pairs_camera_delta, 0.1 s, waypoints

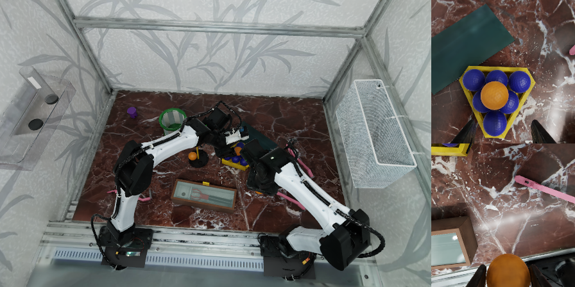R 160 161 861, 3 45 89, 95 26 -17, 38. L 68 22 983, 57 32 76, 20 84 -50, 54. Camera 972, 0 -51 -86

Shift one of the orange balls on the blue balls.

R: position x=+0 y=+0 z=+0 rotation rx=+0.1 ry=-0.2 rz=-0.1 grip=-5 | L: position x=-4 y=-1 z=+8 rotation rx=+0.2 ry=-1.2 rz=+0.1 grip=-1
